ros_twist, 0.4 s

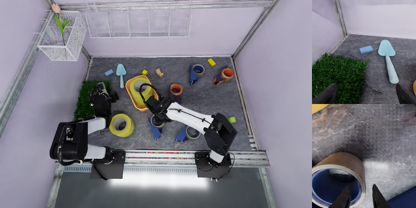R 221 -21 57, 8 -1 -100, 13 -99 2, 32. L 395 341 105, 92 24 -31, 24 -97 -3, 92. Camera 0 0 851, 38 3 -93, 2 -100 -3

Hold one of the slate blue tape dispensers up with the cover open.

right_twist: {linear: {x: -0.001, y: 0.001, z: -0.008}, angular: {x: 0.00, y: 0.00, z: 0.00}}
right_gripper: {position: 0.032}
left_twist: {linear: {x: 0.000, y: 0.000, z: 0.000}, angular: {x: 0.00, y: 0.00, z: 0.00}}
left_gripper: {position: 0.092}
